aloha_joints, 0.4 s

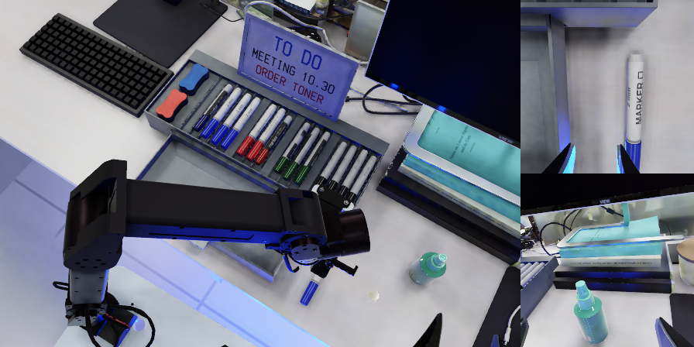R joints 12 1 1 -2 1 10, 241 -256 164, 98 19 -8, 18 -97 -17, 88. L joints -54 108 84 -55 -14 -50, 264 9 80, 24 -2 -97, -4 -100 1, 28. Camera 25 -26 867, 38 21 -90, 48 -88 0
[-0.944, 1.880, 1.473, -0.965, -0.248, -0.881, 0.32, 0.206, 0.011, 0.019, -0.033, 0.026, 0.171, 1.00]

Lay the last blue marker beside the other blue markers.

[-1.016, 1.931, 1.522, -0.984, -0.277, -0.959, 0.33, 0.206, 0.011, 0.019, -0.033, 0.026, 0.171, 1.00]
